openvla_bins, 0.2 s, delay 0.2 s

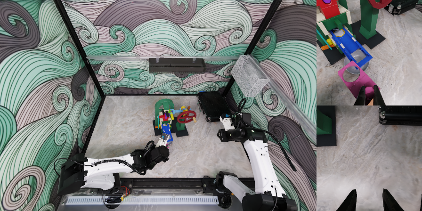R 376 172 766, -7 21 97, 99 -11 9, 39. L 41 241 766, 45 -14 88, 86 35 -38, 12. Camera 887, 0 -64 -76

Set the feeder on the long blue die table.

128 128 128 128 128 128 110 134 135 129 130 131 131 0
